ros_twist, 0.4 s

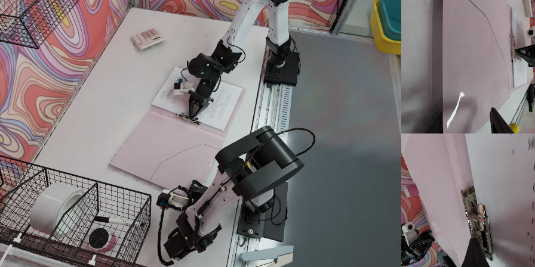R 267 46 23, 27 70 -67, -26 -61 -75, 0. L 190 316 30, 37 -70 -61, -11 -68 72, 49. Camera 101 560 810, 13 -49 -86, -97 -25 0

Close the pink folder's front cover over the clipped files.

right_twist: {linear: {x: -0.002, y: 0.000, z: -0.001}, angular: {x: 0.00, y: 0.00, z: 0.00}}
right_gripper: {position: 0.000}
left_twist: {linear: {x: 0.002, y: -0.027, z: 0.134}, angular: {x: 0.00, y: -0.08, z: 0.08}}
left_gripper: {position: 0.050}
